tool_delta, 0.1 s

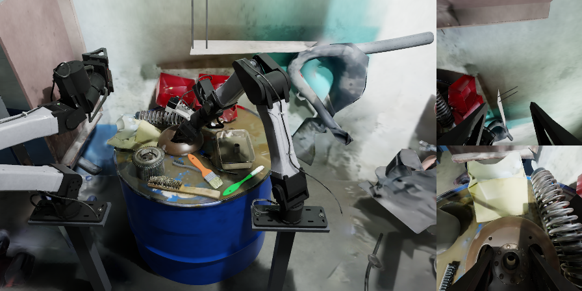R -141 746 960, -71 68 19, 25 0 97, 58. L -331 455 920, 6 -12 99, 8 -99 -12, 71. Camera 790, 0 64 77, 100 0 0

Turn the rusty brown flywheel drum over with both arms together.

R528505488498507496482 L501486499502503500499
